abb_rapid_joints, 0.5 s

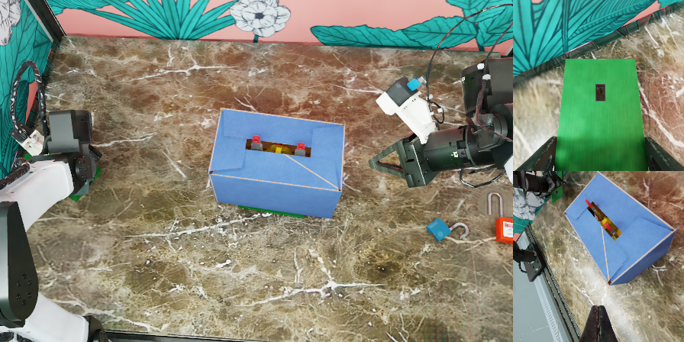R joints 7 89 85 -69 -44 -25, 304 -152 253, 12 72 -68, 65 -58 -50, 0. L joints 9 97 50 -14 -30 -44, 353 444 61, 33 55 -76, 87 -49 2, 82. Camera -3 3 873, 41 5 -91, 6 -100 -2
T_ROB_R: MoveAbsJ [6.6,88.7,84.7,-69.5,-44.4,-24.8], vmax, fine, tool0;
T_ROB_R: g_MoveTo 0.0;
T_ROB_L: MoveAbsJ [8.6,97.4,50.1,-14.0,-29.9,-44.4], vmax, fine, tool0;
T_ROB_L: g_MoveTo 81.9;

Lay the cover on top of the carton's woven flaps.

T_ROB_R: MoveAbsJ [6.6,88.9,84.6,-69.7,-44.6,-25.0], vmax, fine, tool0;
T_ROB_L: MoveAbsJ [-2.2,74.9,49.4,-21.9,-11.5,-17.5], vmax, fine, tool0;
T_ROB_L: g_MoveTo 68.2;
